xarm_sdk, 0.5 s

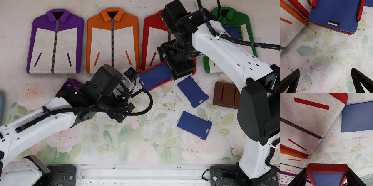R 327 -83 95, -7 21 -98, -90 -44 -4, 66. L 240 66 70, 31 -37 -87, -74 -67 3, 89. Camera 1 -2 872, 30 1 -95, 0 -100 -1
right.set_servo_cartesian([327.5, -83.4, 95.0, -177.9, 12.6, -63.1])
right.set_gripper_position(614)
left.set_servo_cartesian([240.3, 66.1, 70.1, 178.3, -29.0, -47.0])
left.set_gripper_position(827)

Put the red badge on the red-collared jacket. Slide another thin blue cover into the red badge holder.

right.set_servo_cartesian([397.9, -115.9, 83.3, -180.4, 12.6, -79.1])
right.set_gripper_position(512)
left.set_servo_cartesian([248.1, 146.5, 79.0, 177.6, -15.6, -38.2])
left.set_gripper_position(833)
